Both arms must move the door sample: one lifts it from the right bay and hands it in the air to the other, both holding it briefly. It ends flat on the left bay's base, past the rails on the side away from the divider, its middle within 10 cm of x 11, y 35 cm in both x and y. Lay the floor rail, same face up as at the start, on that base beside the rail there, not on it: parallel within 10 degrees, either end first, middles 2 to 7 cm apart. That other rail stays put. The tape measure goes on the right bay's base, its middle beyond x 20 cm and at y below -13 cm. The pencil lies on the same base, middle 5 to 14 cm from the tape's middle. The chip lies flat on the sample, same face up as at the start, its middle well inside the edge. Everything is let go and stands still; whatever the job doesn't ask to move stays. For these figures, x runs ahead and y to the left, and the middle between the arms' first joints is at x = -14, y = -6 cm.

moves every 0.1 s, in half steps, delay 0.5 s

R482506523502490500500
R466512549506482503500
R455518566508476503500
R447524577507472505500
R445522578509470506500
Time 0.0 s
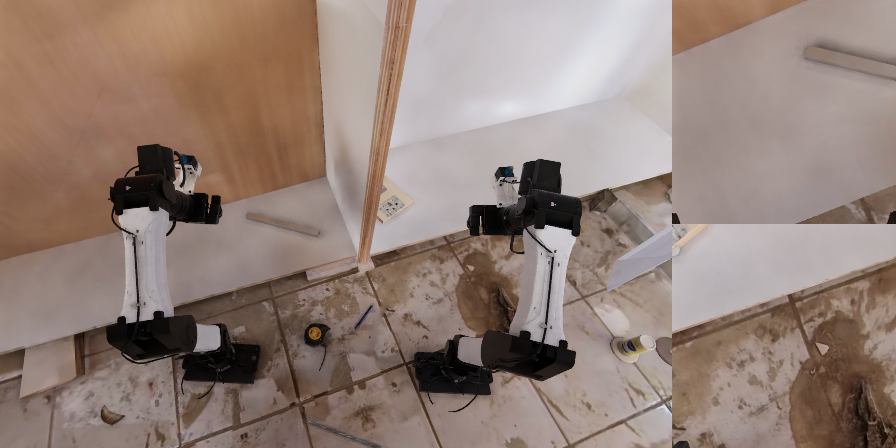C557 R593670360502587548600499498095 L420672368504588547600498495094

R443518578511468506500
R441518578511468506493
R439518579511466506493
R439518577511466506500
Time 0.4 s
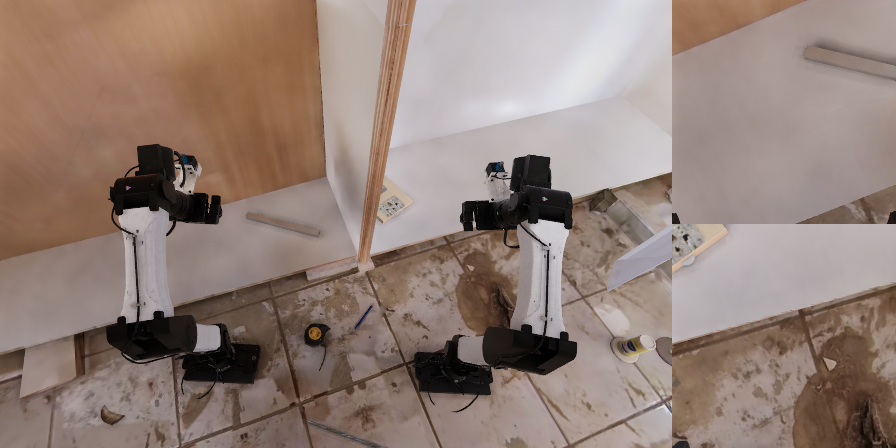C557 R589672366498586550600499505095 L420672368504588547600498495094

R439514577511466506500
R437508579513466506500
R437502577515466506500
R436500581517466507495
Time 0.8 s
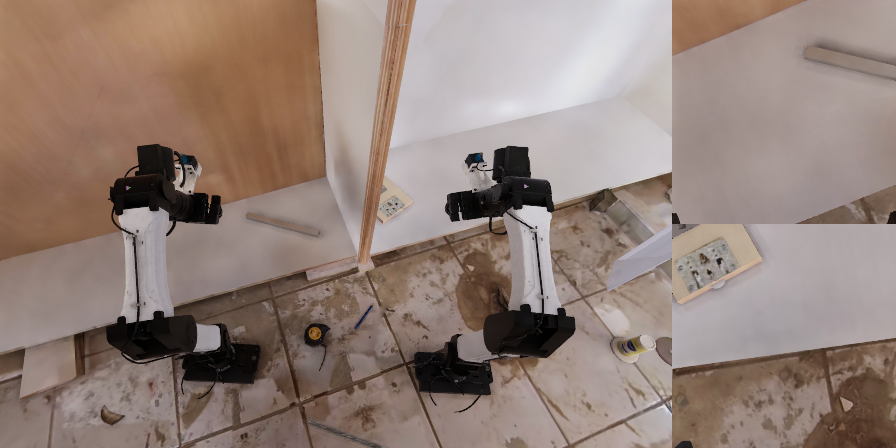C557 R582675377490585552598500519091 L420672368504588547600498495094

R437500579517466507495
R439500575515466506500
R451496555513472506500
R457494544511476506500
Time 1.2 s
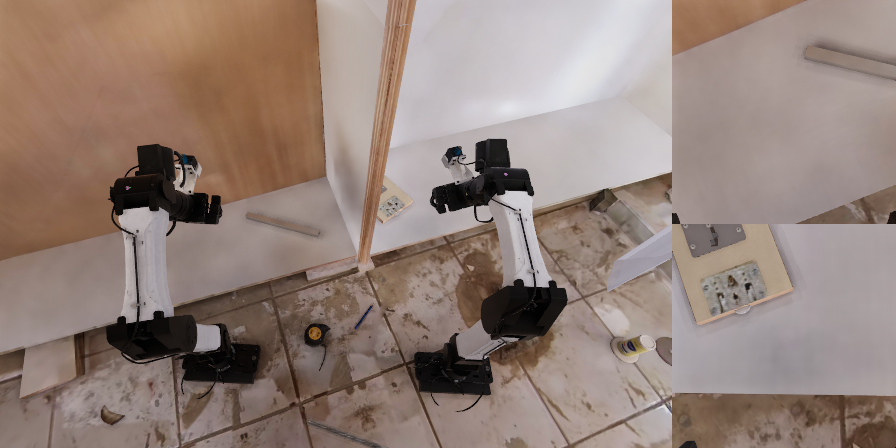C557 R574680388481583552594501533089 L420672368504588547600498495094

R460492536509478506500
R457492538509478506500
R460498534507480505500
R465500527505482505500
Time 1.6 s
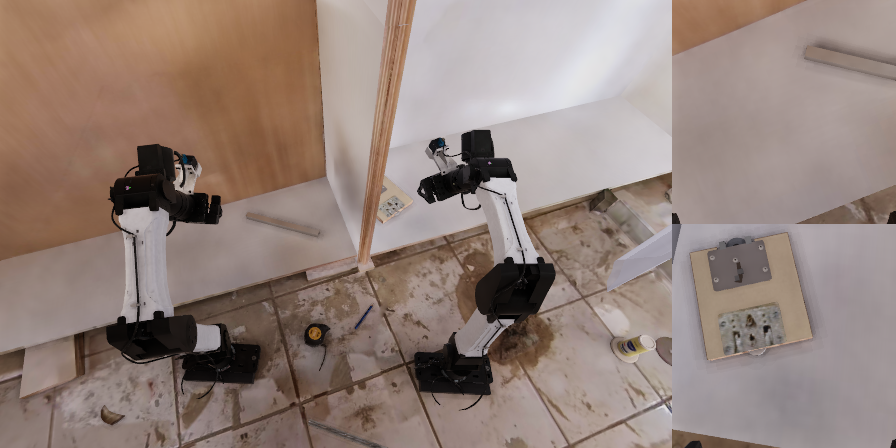C557 R567683399472580553589501546084 L420672368504588547600498495094

R468498521505486505500
R471494520505486505500
R471494520505486505500
R470496522505486505500
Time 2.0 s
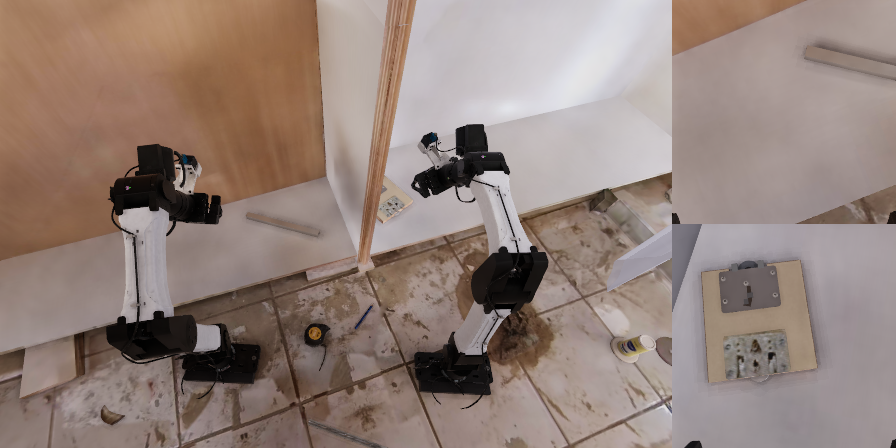C557 R564683405467578553585500552084 L420672368504588547600498495094

R473498518503488505500
R476500512503490505500
R479496507503490505500
R481494505501492504500
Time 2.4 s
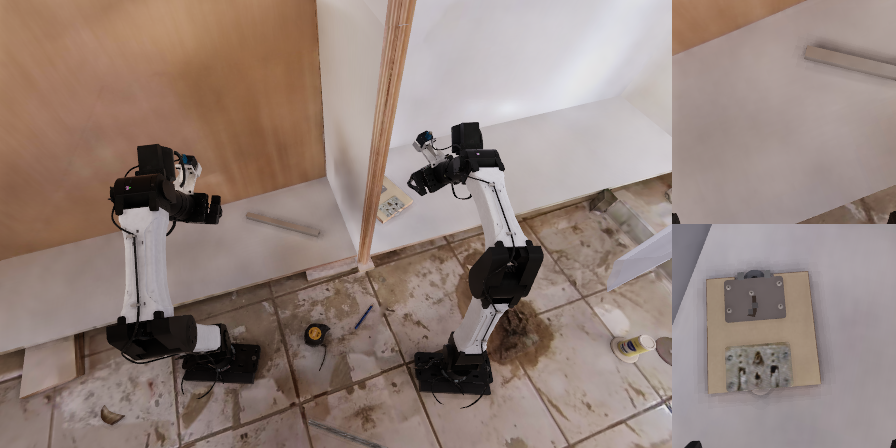C557 R562684408465577552583500556084 L420672368504588547600498495094

R481496503501492504500
R481496503501492504500
R484500499499494504500
R490500500
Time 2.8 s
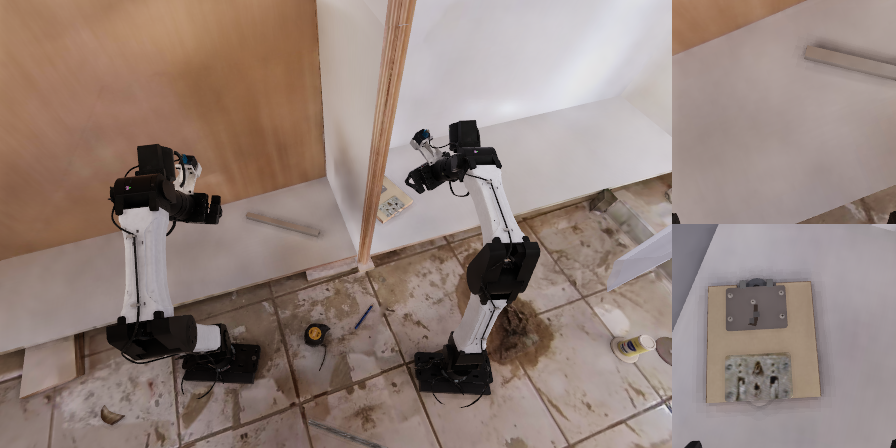C557 R560685410463577552581499558084 L420672368504588547600498495094

R496500501
hold
hold
hold
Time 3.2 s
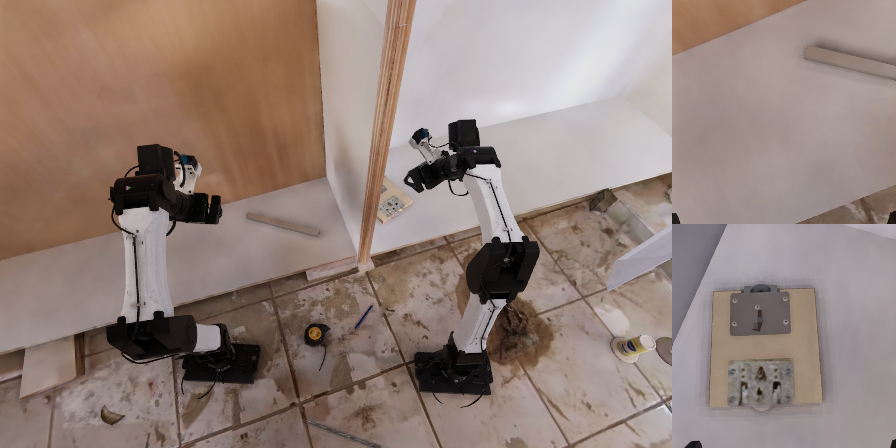C557 R559684410461576552580500560084 L420672368504588547600498495094

hold
R483516518502500502500
R466532535505500505500
R451546553509500506500
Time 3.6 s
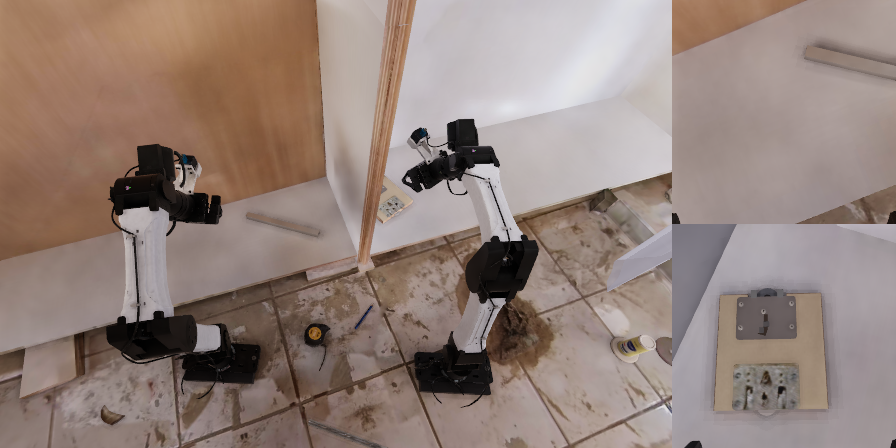C557 R558684411459575552579501561084 L420672368504588547600498495094

R460542546507502505500
R463544551507504507500
R463542557509506508500
R455548564511506510500
R464544549507506507500
R463546551507506507500
R465542555509508508500
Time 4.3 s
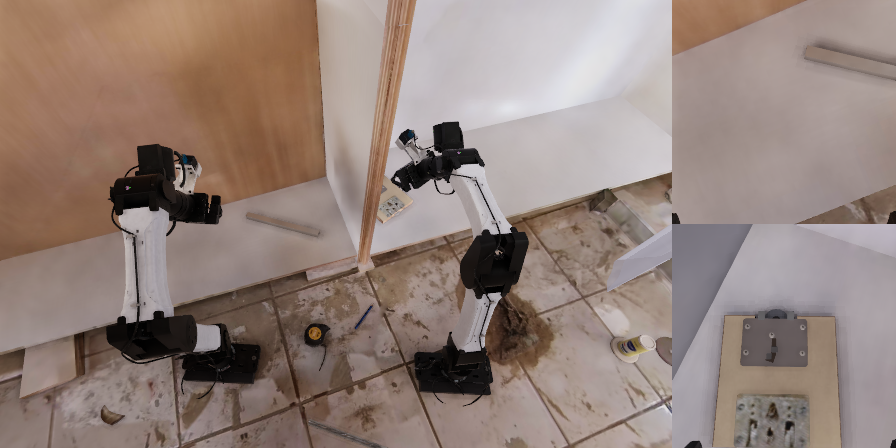C557 R551689416456573553577500564084 L420672368504588547600498495094

R457546564511508508500
R465538553509506506500
R466532557511508506500
R466520563515508508500
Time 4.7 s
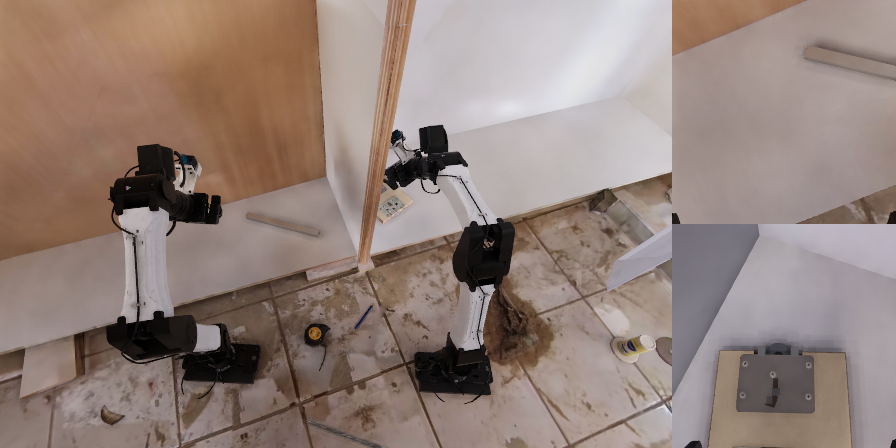C557 R543696424453569555577500564084 L420672368504588547600498495094

R460518575519508509500
R466516559515508506500
R466526557513508506505
R466530559513508508505
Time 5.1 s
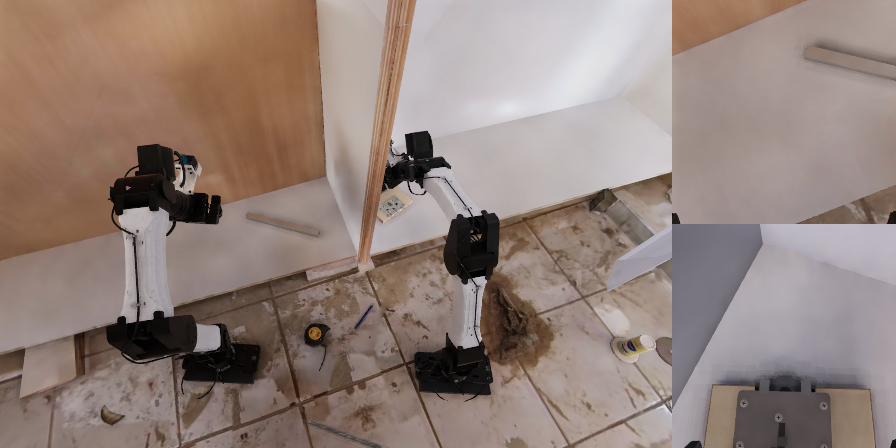C557 R536705430451567555576502565084 L420672368504588547600498495094

R463530567515508508500
R476524551511508506500
R486530536508508503500
R496526528508510503500
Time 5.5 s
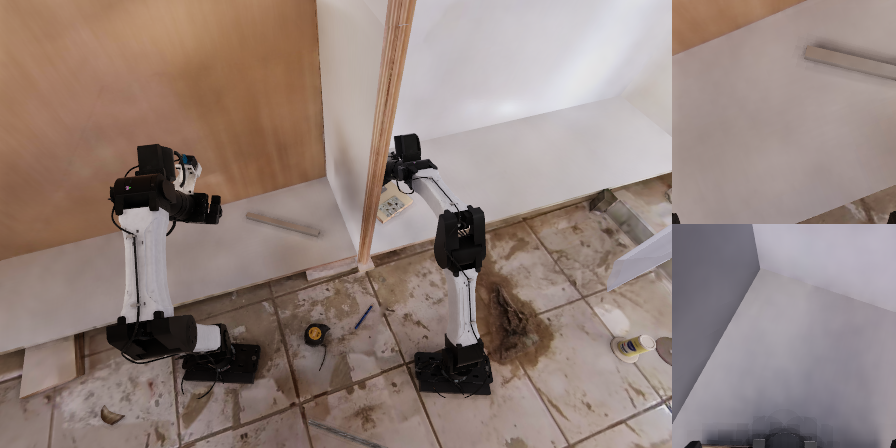C557 R529711438449563558576502565085 L420672368504588547600498495094

R497526530510510504500
R498530526508508503500
R499532520504508501500
R504532511500508498500
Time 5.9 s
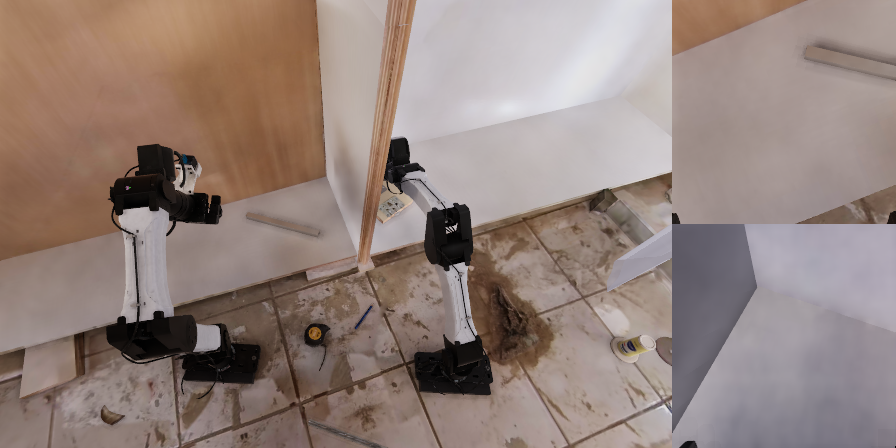C557 R523718444447560560576502565088 L420672368504588547600498495094

R509528506497508495500
R512522502497508495500
R514526500495506495500
R515530496493506493500
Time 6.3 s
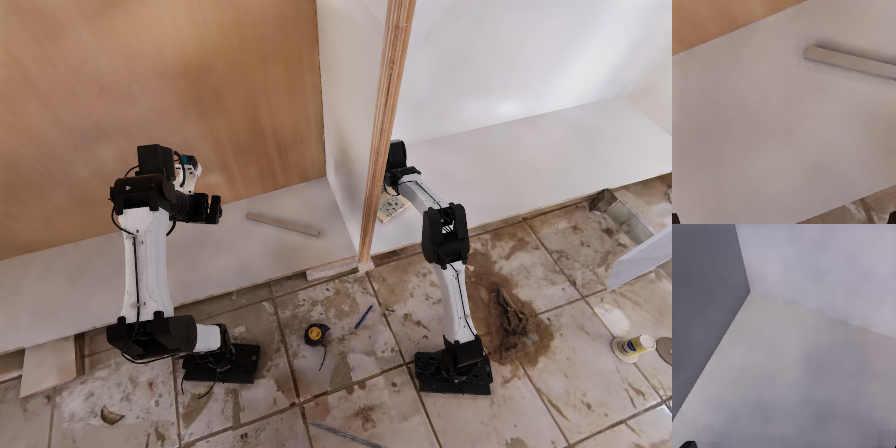C557 R522721447446557562576501565088 L420672368504588547600498495094

R517536495491506492500
R515532496493506493500
R514530498495506493500
R514526500495506493500
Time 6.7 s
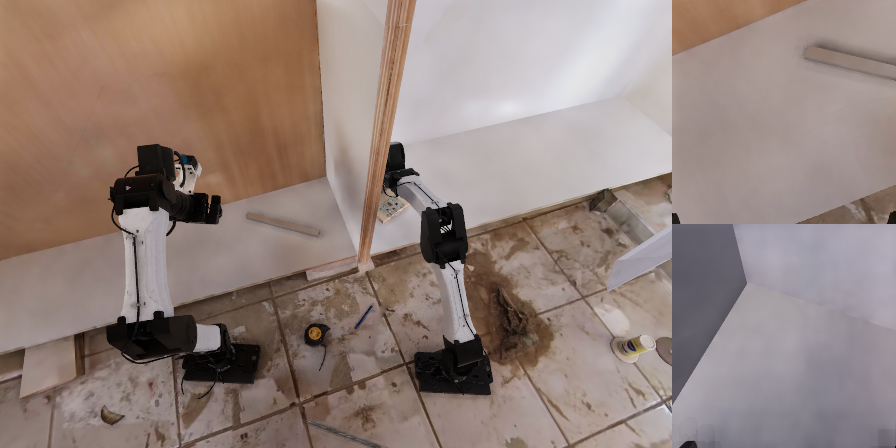C557 R522723447447558562576501565088 L420672368504588547600498495094

R514524500497506493500
R512524500497506495500
R512520502497506495500
R510520500497504495500
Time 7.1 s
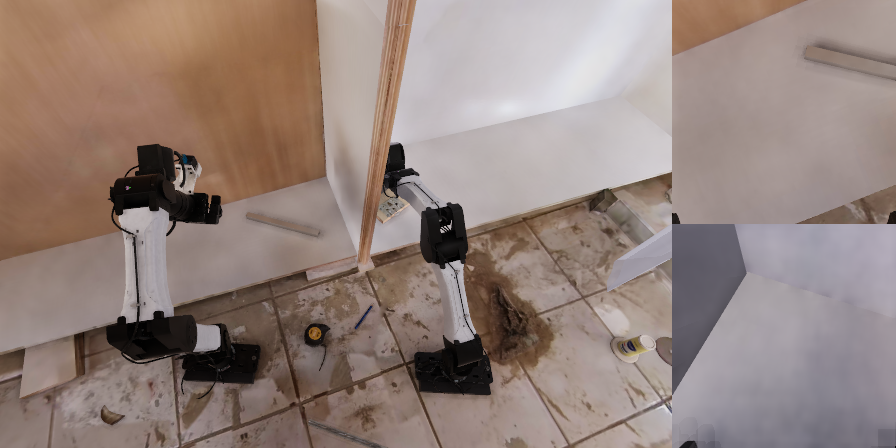C557 R522725447448560561577501564088 L420672368504588547600498495094

R508518499
R506512499
R504508499
R502504498
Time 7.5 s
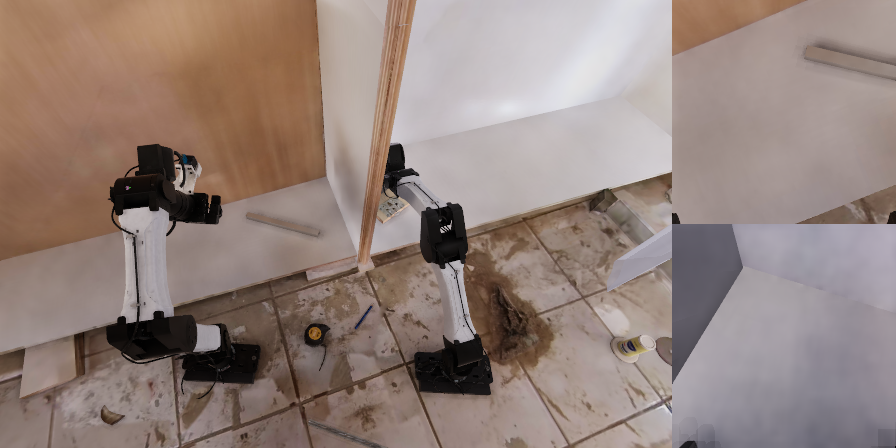C557 R523725446449561561577501564088 L420672368504588547600498495094

R502504498
R502504498
R502504498
R502504498
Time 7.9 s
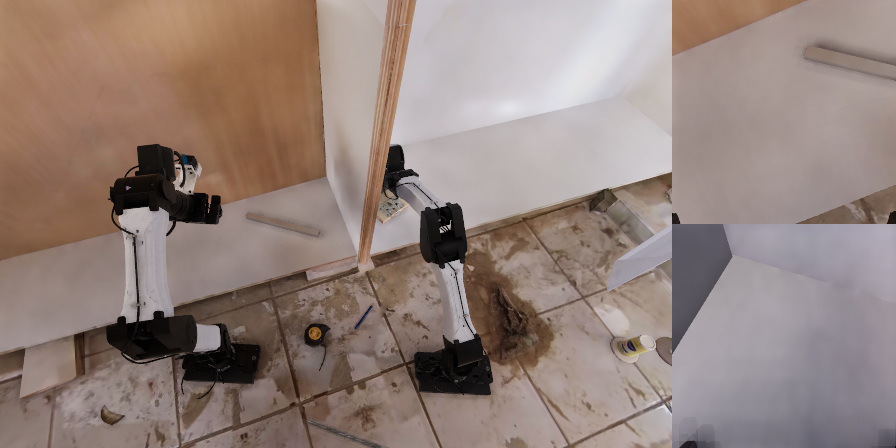C557 R524727447451562561578500563088 L420672368504588547600498495094

R502504498
R502504498
R500504498
R500504498
R500504498
R513518484495500495500
R523532469487500492500
R534532451480500485500
R543530434469500477500
R553526421462500472500
R562522415458500469500
R567518410457502467500
R571516408457502467500
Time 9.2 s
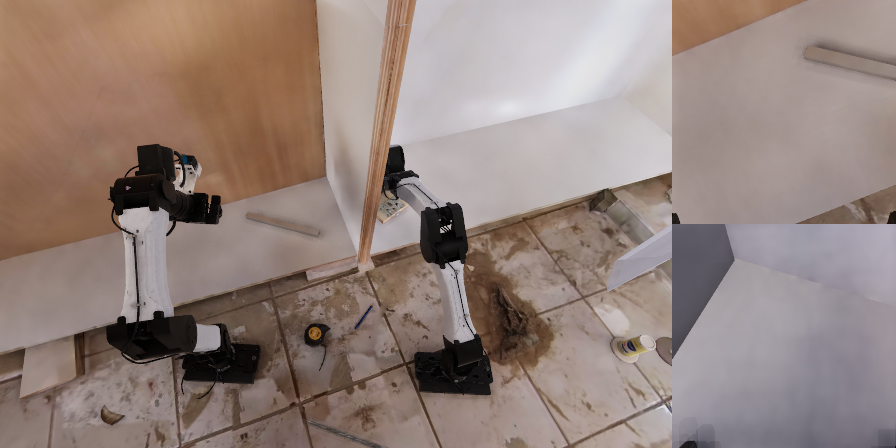C557 R524727446450561562578500563088 L420672368504588547600498495094

R572512406456504469500
R572510406456504469500
R574508405458506471500
R574508403460506473500
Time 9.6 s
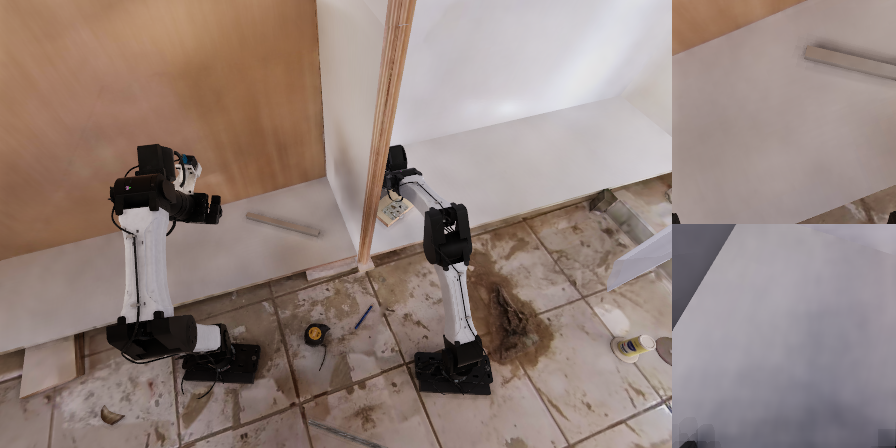C557 R527727439455571555577499564088 L420672368504588547600498495094

R572508404467506478500
R567508411472506483500
R559510420478504488500
R544508442481504491500
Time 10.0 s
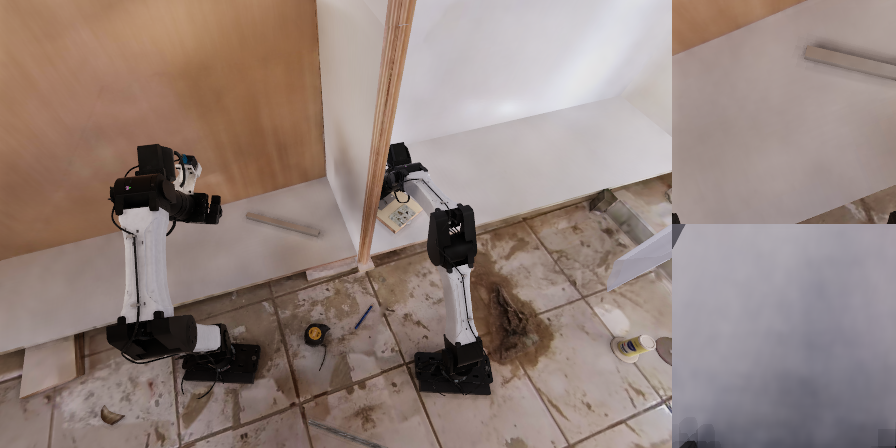C557 R534727431464582545576498565088 L420672368504588547600498495094

R536504451487504494500
R531502456489504494500
R534504455489504494500
R533504457489504494500
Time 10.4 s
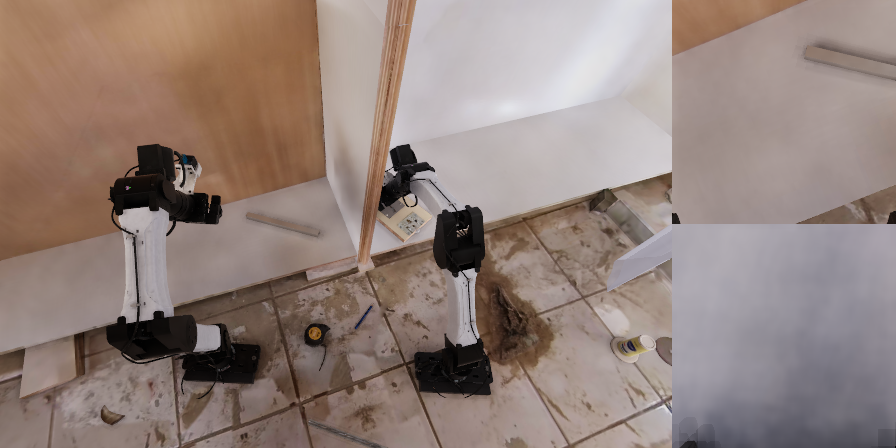C557 R541727421471588537576498565088 L420672368504588547600498495094

R533502461489504494500
R533504459489504494500
R531504460489504494500
R528502464489504494500
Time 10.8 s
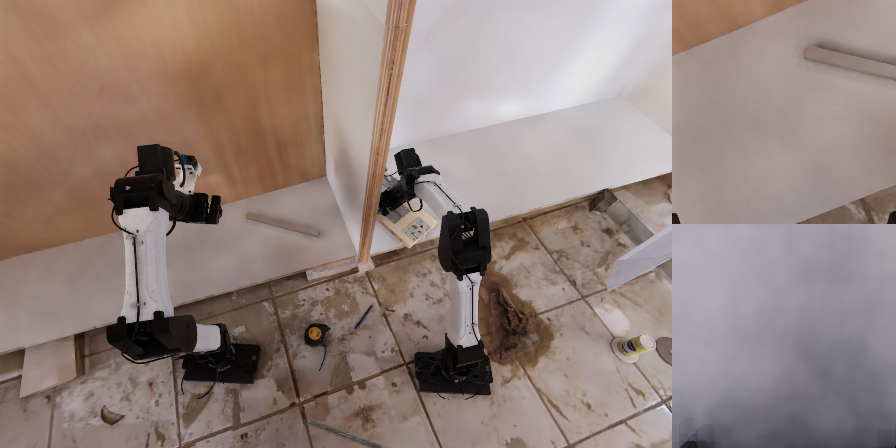C557 R544727417472589535576499564088 L420672368504588547600498495094

R525502470489504494500
R523502471489504494500
R523502473489504494500
R523502473489504494500
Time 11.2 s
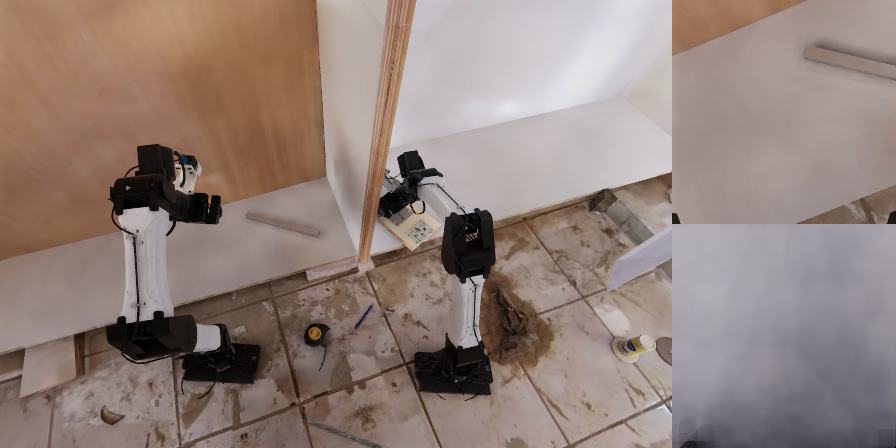C557 R545727415472589535576499565088 L420672368504588547600498495094

R520502475489504494500
R516502478490504496500
R508502485494502497500
R501502492
hold
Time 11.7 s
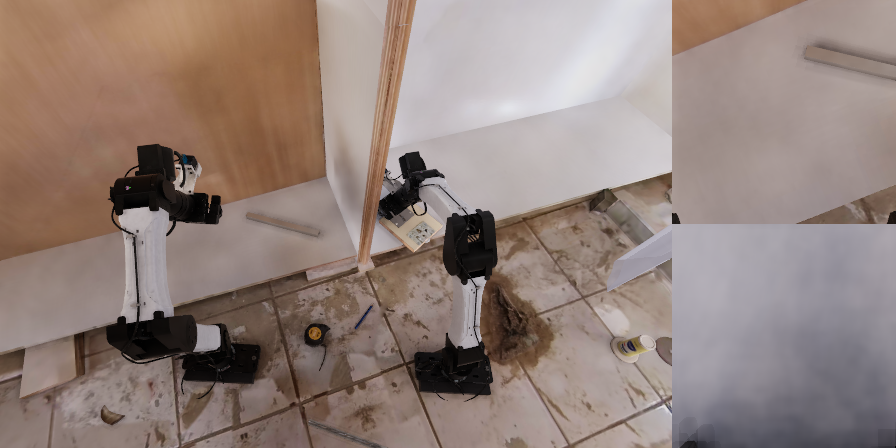C557 R546727413472590534576499565088 L420672368504588547600498495094

hold
R496502501
R496500501
hold
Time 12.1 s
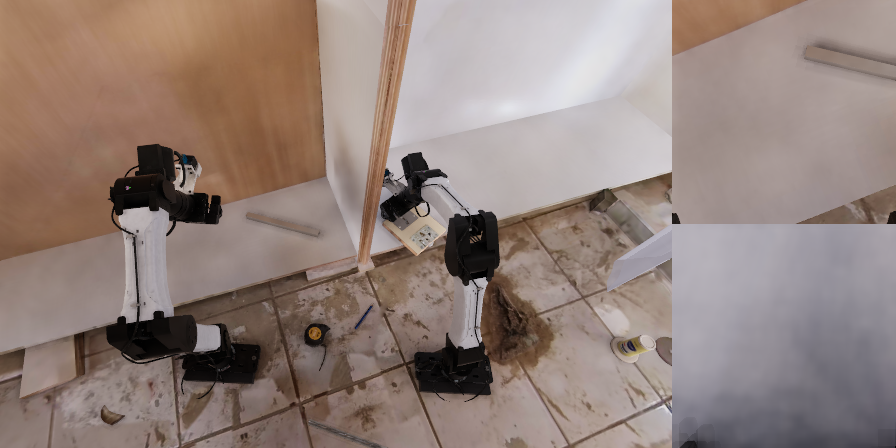C557 R549727410475592531577500564088 L420672368504588547600498495094

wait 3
R497494516508500501506
R497488532516500503506
R495460544526500504500
R489434555535500508500
R490396549543500511500
R492358549552502514500
R490362547548502514500
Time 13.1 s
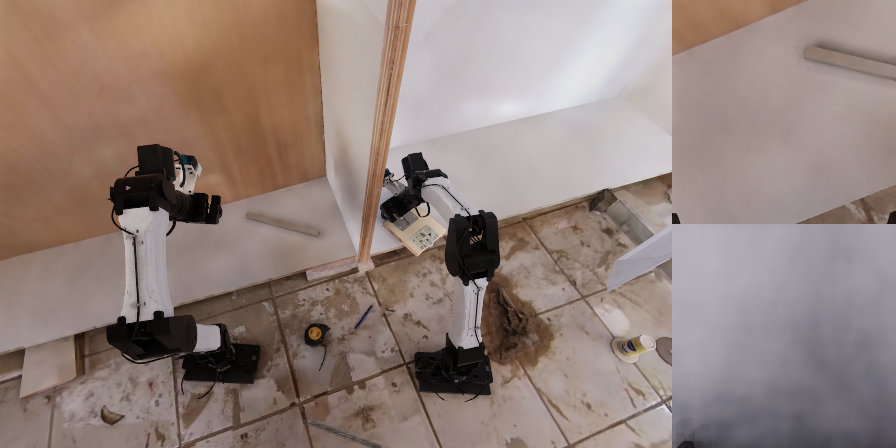C557 R549727410475592531577500563092 L420672368504588547600498495094

R498368536545508523500
R509394522535514532500
R518420499524522540495
R520424491521526548495
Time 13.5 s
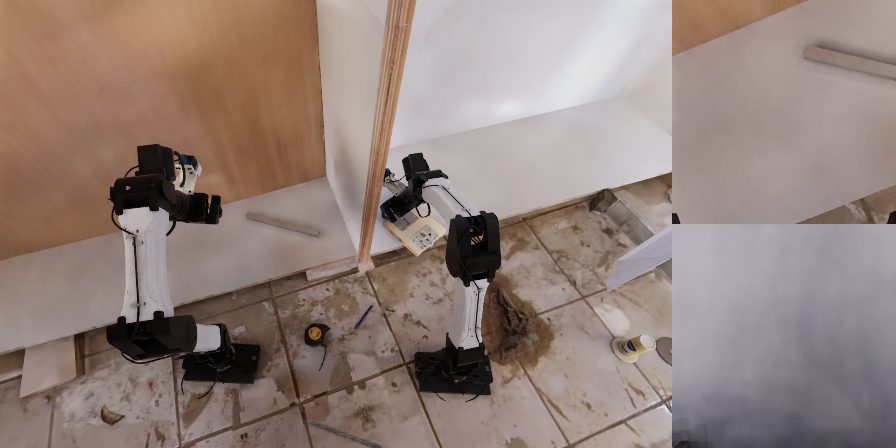C557 R550726410476591533578497563094 L420672368504588547600498495094

R516422488520526554494
R514422490521526556500
R514422490521526556495
R512424490521526556500
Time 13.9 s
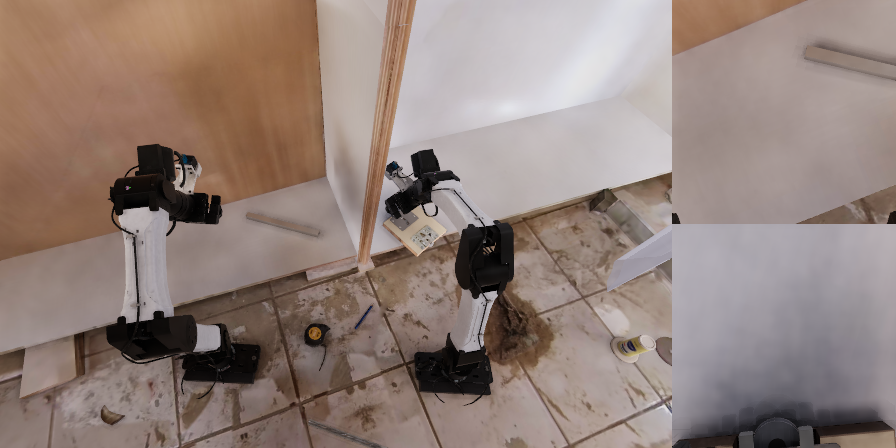C557 R553716408474587542582496558093 L420672368504588547600498495094

R512424490521524556495
R514422490522524554500
R516424488522524554495
R518424487522524552500
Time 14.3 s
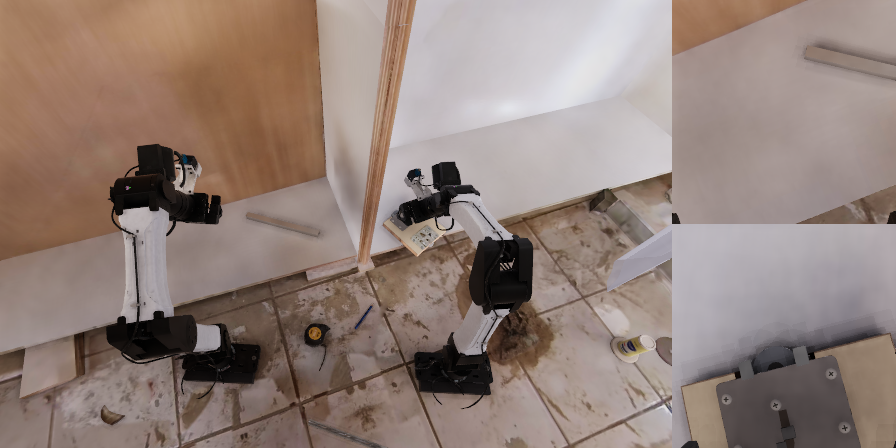C557 R560716398467584543590514541086 L420672368504588547600498495094

R519426485522524552495
R521426485522524552500
R521428483522522550495
R523428483521522548500
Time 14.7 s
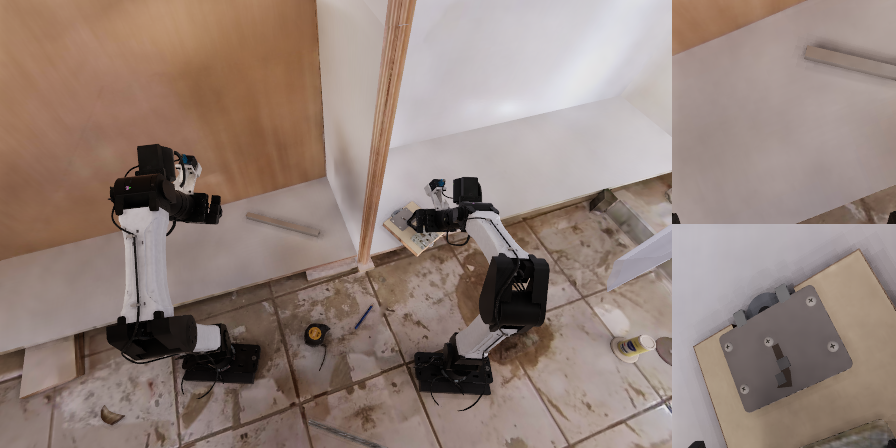C557 R566715389458578546591536523080 L420672368504588547600498495094

R525430482521520548495
R526432480521520546500
R521448485519520546500
R516460490519520546500
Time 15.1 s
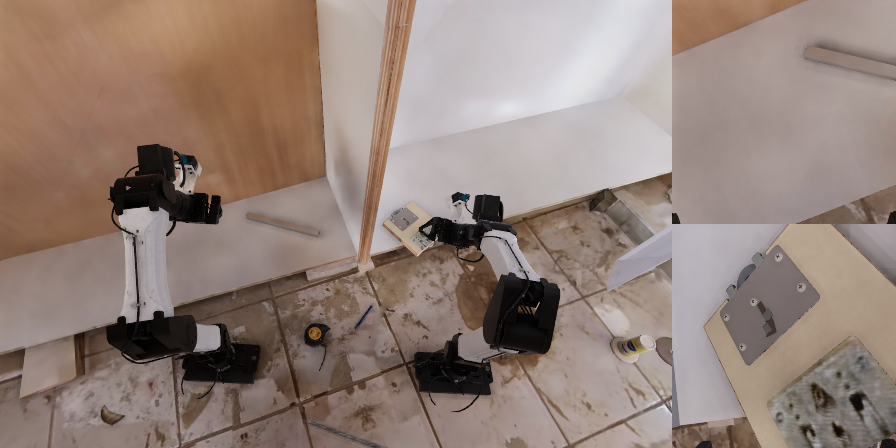C557 R572714380451570552583556503075 L420672368504588547600498495094

R507480507519520544500
R505494521520520542500
R503496533523520536500
R507488542525518530500
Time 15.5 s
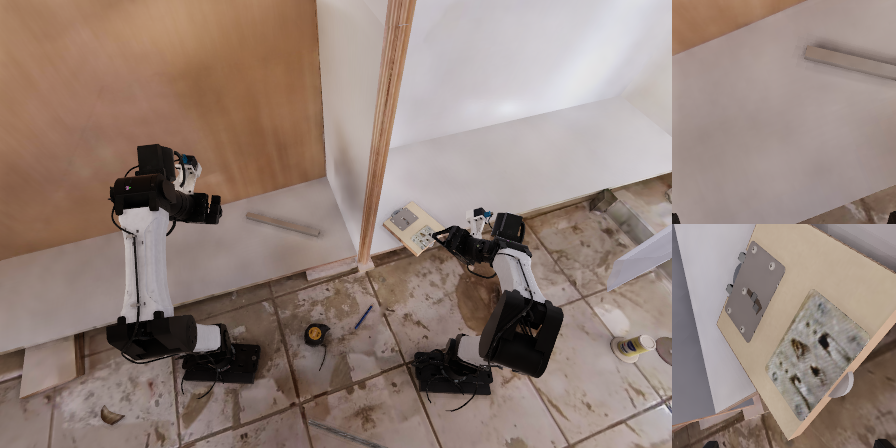C557 R578712372447561558568572486069 L420672368504588547600498495094

R511480546528516525500
R512462549532508513500
R513458547533506509500
R513456545533504507500
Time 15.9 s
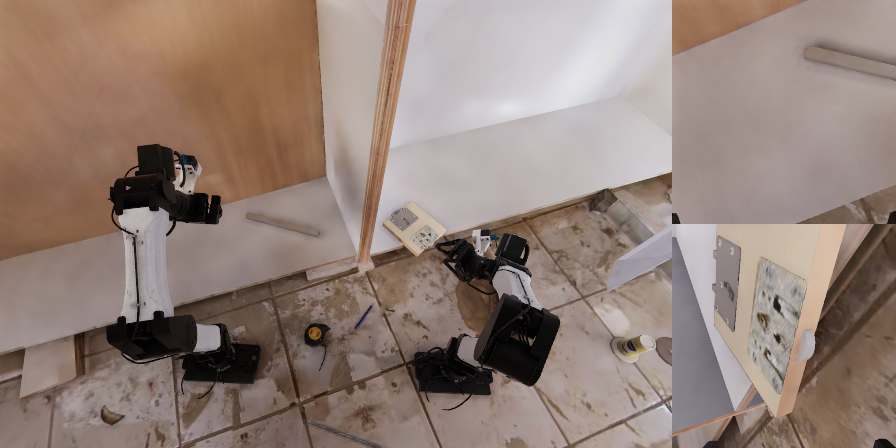C557 R578719366443554563546584470069 L420672368504588547600498495094

R510464538529504507500
R511466534529502507500
R511462534530502505500
R511462534530502503500
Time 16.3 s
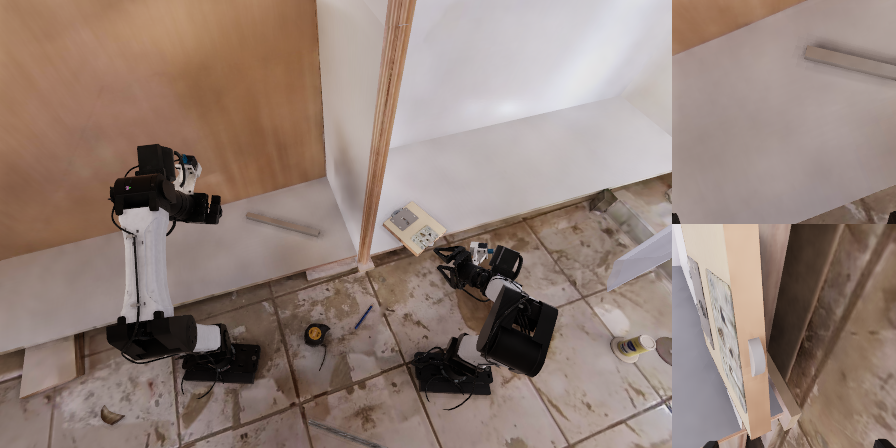C557 R578726366444548567530588462069 L420672368504588547600498495094

R509462534530502503500
R509458534530498501500
R509454534531496497500
R509448532531494495500
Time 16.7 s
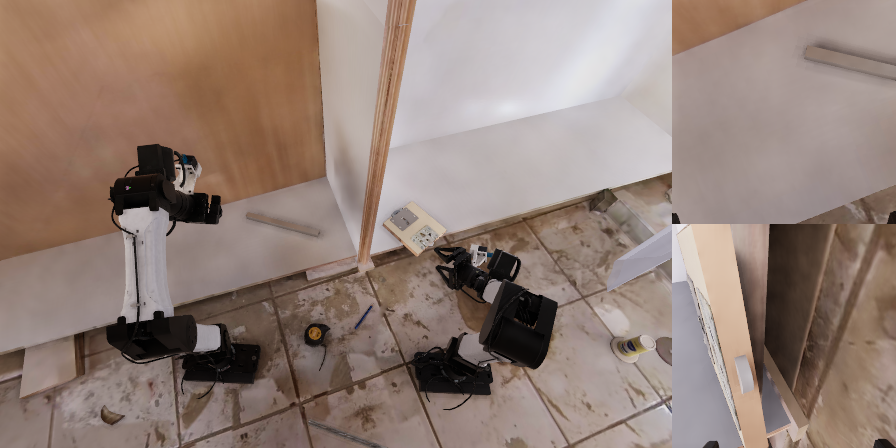C557 R579728367445545570522589460069 L420672368504588547600498495094

R507448530532494493500
R506450527530494493500
R506452527530492493500
R506456523525494494500
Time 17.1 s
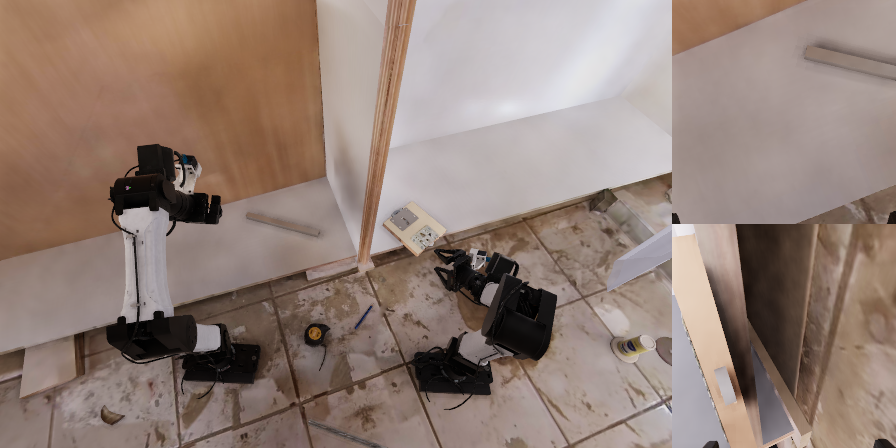C557 R579731368446543572516590459069 L420672368504588547600498495094

R507462521521496493500
R507470519517498493500
R507476517513498492500
R506482513509500495500
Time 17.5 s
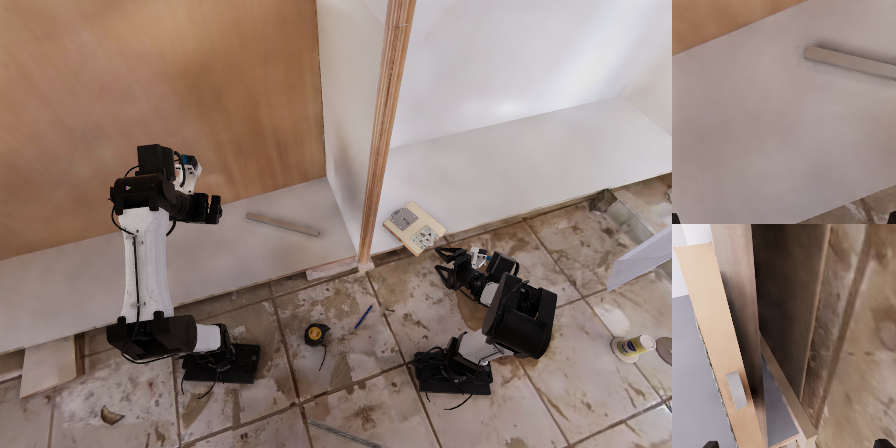C557 R579729369446541573516591461069 L420672368504588547600498495094

R503490507505500497500
hold
hold
R500504498
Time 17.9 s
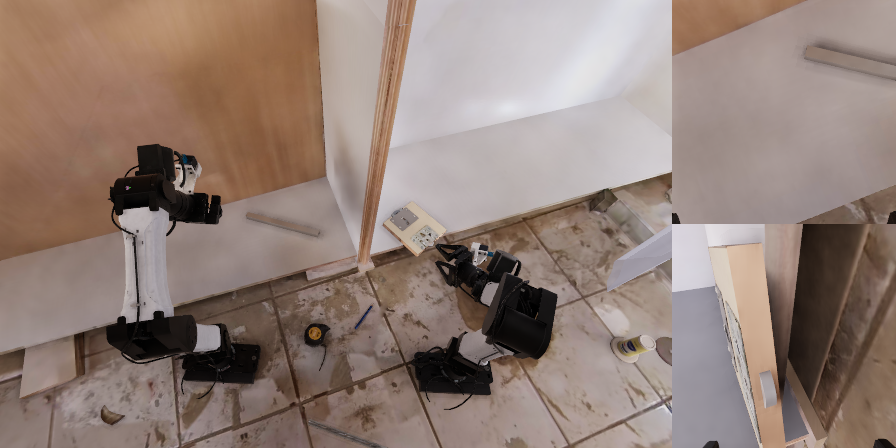C557 R579726370444536575517593468069 L420672368504588547600498495094

R500504498
R500504498
R500504498
R498504498
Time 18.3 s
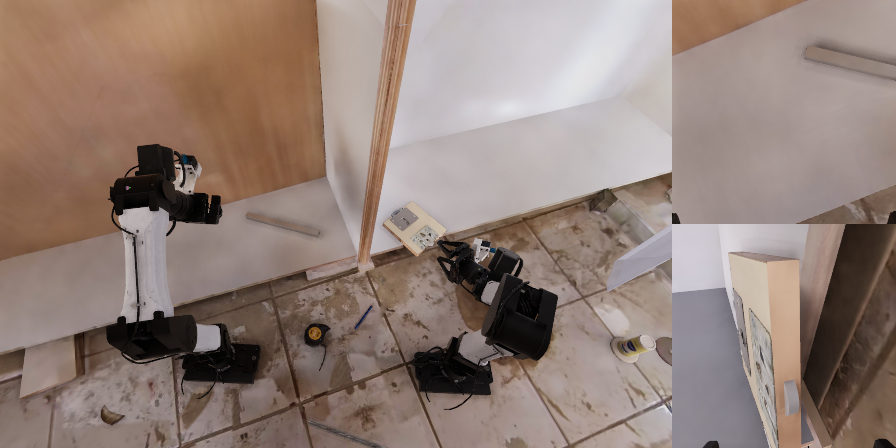C557 R580724372445534576519594472069 L420672368504588547600498495094

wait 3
R484506524504500503500
R468510548509500506500
R471510544509502508500
R474506547511504508500
R482494548515508506500
R476498549515506506500
